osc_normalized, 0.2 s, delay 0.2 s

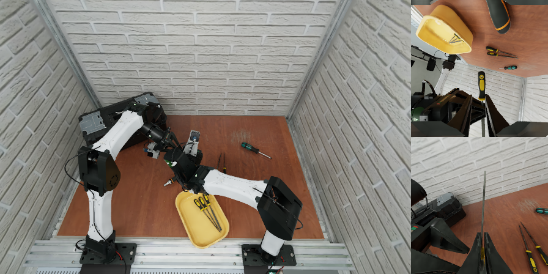R 360 6 233, 96 0 -30, -9 -96 -26, 6. L 349 54 209, -27 -76 -59, 95 -12 -28, 23. Camera -112 -55 888, 62 -1 -79, 1 -100 1

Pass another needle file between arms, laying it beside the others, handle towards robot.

[0.035, -0.158, -0.062, -0.059, 0.328, 0.073, 1.00, -0.015, -0.015, -0.030, 0.052, -0.037, -0.030, 0.52]
